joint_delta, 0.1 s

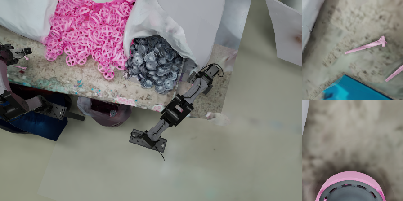R joints -25 122 92 -49 -1 -5, 408 -495 29, 18 -6 -98, -36 -93 -1, 92. L joints 44 73 60 -47 2 101, 227 527 157, 37 32 -88, -76 -45 -48, 28. Camera 17 -303 1351, 16 3 -99, 30 -95 1

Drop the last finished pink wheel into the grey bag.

R505511468544511517501 L500500500500500500501
